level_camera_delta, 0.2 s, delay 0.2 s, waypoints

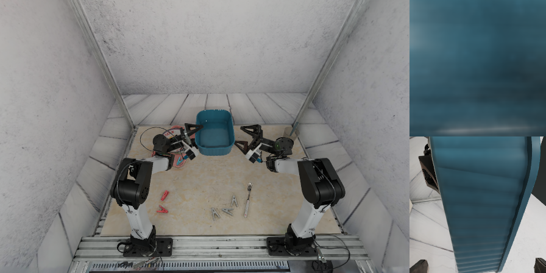R 151 575 519, -94 -23 24, 23 -97 0, 93. L -16 568 529, 95 -23 23, 24 97 -2, 73. Camera 879, -1 74 67, 100 1 0

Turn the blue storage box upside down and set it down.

R471489513500501501501 L512500500500500501481
